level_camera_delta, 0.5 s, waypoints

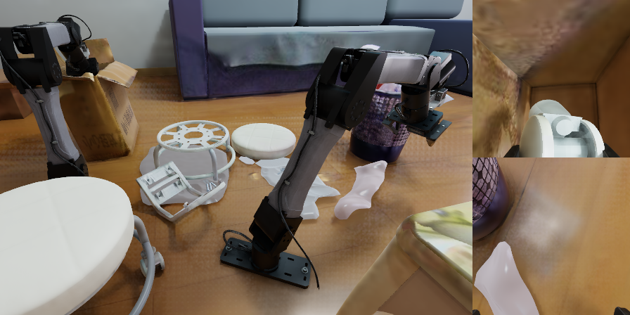R 514 298 638, 48 81 32, 54 2 -84, 92. L -581 219 994, -16 73 66, 96 -5 28, 50. Camera 488, 0 50 86, 100 0 0

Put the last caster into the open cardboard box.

R518497500502503494501 L510557476478505491483
